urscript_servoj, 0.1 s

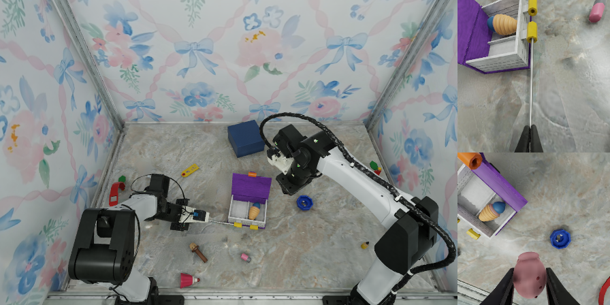R joints 34 100 96 -76 3 -2, 301 -113 175, 16 5 -99, 58 -82 6, 33. L joints -3 90 40 -28 46 99, 258 170 40, 11 -73 -68, -94 15 -31, 3. Camera -119 70 881, 62 0 -78, 0 -100 0
servoj([0.5913, 1.7456, 1.6762, -1.3321, 0.0562, -0.0342]) # right
rq_move(164) # right
servoj([-0.0498, 1.5644, 0.6974, -0.4817, 0.8051, 1.7247]) # left
rq_move(247) # left

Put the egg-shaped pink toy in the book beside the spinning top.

servoj([0.6758, 1.8035, 1.6675, -1.2350, 0.0202, -0.2172]) # right
rq_move(193) # right
rq_move(255) # left
